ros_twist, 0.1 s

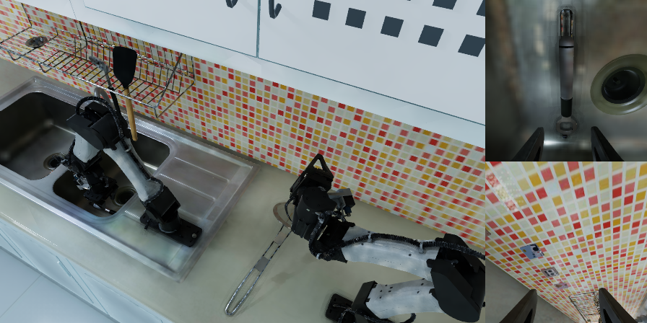R 188 -50 297, 97 26 4, -4 31 -95, 59. L 12 620 -94, 0 0 -100, 100 6 0, 46. Camera -441 -187 994, 59 32 -74, 48 -88 0

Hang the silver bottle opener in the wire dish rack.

right_twist: {linear: {x: 0.000, y: 0.000, z: 0.000}, angular: {x: 0.00, y: 0.00, z: 0.00}}
right_gripper: {position: 0.060}
left_twist: {linear: {x: 0.000, y: 0.015, z: -0.072}, angular: {x: 0.04, y: 0.00, z: 0.00}}
left_gripper: {position: 0.045}
